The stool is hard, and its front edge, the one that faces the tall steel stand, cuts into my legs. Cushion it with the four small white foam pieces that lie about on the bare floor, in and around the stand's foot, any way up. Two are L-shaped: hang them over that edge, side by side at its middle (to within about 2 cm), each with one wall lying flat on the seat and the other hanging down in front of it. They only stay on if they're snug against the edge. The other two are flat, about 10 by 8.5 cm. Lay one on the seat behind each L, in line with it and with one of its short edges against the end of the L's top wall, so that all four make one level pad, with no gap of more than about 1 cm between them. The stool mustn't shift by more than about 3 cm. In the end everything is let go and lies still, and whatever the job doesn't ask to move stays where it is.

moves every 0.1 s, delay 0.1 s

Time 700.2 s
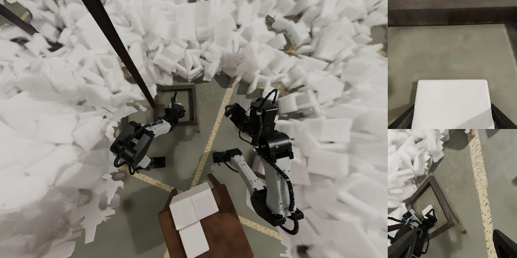C579 R552626297485575564575551458093 L473690327495569572600500507082

L500478501505500497500
L500467501508500495500
L502459502510500494500
L503466503509500495500
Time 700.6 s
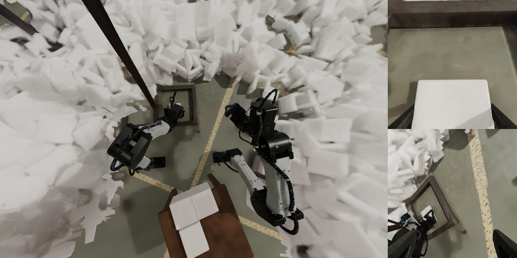C579 R552626297485575564575551458093 L472686326496568573600498507082

L502478503506500496500
L501489502503500498500
L501492501
L502491502503500498500
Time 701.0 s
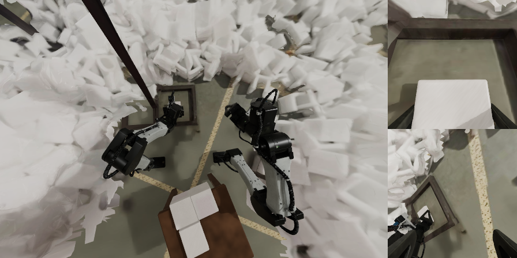C579 R552626297485575564575551458093 L472682326497565576600496507082

L502490503503500498500
L501490503503500498500
L502491503503500498500
L502494502
L501497501
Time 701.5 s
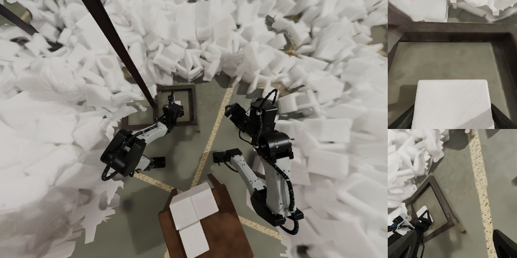C579 R552626297485575564575551458093 L473680326498564577600495507082

L501499501
L501498502
L501498502
L501498502
